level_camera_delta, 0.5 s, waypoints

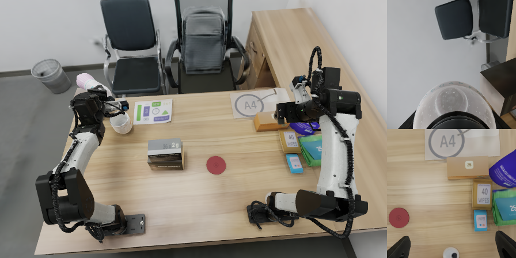R 327 602 410, -5 88 46, 100 2 7, 94. L -399 652 560, -20 28 94, -20 93 -32, 67. Camera 919, -2 86 51, 100 2 0

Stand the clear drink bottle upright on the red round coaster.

R500500500 L504501504503504501460
